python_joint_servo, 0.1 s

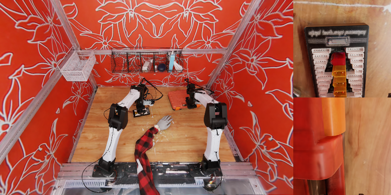R joints 3 127 102 -55 9 87, 471 -308 40, 19 -15 -97, -98 -10 -18, 34. L joints -23 136 124 -75 5 56, 432 109 54, 1 -8 -100, -98 -20 1, 93. Camera -126 65 882, 64 0 -77, -1 -100 0
right.servo_j([0.051, 2.208, 1.778, -0.952, 0.152, 1.525])
right.gripper.move(0.034)
left.servo_j([-0.397, 2.379, 2.156, -1.300, 0.091, 0.982])
left.gripper.move(0.093)

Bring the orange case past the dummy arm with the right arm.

right.servo_j([0.023, 2.153, 1.647, -0.783, 0.126, 1.475])
right.gripper.move(0.033)
left.servo_j([-0.406, 2.406, 2.106, -1.248, 0.055, 0.948])
